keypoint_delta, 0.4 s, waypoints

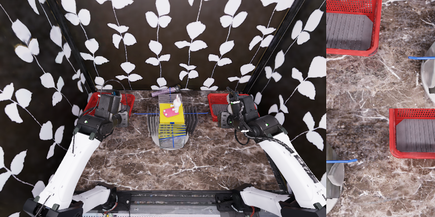R 287 580 420, 1 72 70, 100 0 -1, 59. L -188 581 425, 1 72 69, 100 1 -2, 60. Camera 874, 1 78 63, 100 -1 0

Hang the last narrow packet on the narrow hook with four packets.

done
